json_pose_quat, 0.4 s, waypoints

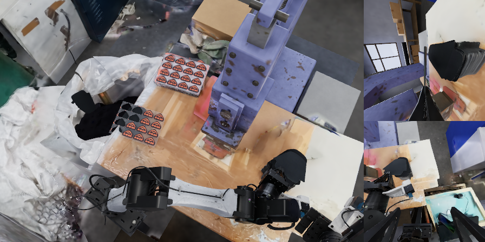R 276 -281 312, 49 -2 -87, 0 -100 2, 95. L 376 -127 178, 89 4 -45, -45 0 -89, 1. Camera 11 -44 1176, 29 23 -93, 62 -79 0
{"right": {"position": [0.276, -0.281, 0.312], "rotation": [0.009, 0.967, 0.000, 0.253], "gripper": 0.095}, "left": {"position": [0.376, -0.127, 0.178], "rotation": [0.382, -0.609, 0.594, -0.361], "gripper": 0.001}}

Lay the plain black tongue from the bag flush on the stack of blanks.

{"left": {"position": [0.391, -0.127, 0.158], "rotation": [0.381, -0.609, 0.594, -0.362], "gripper": 0.000}}
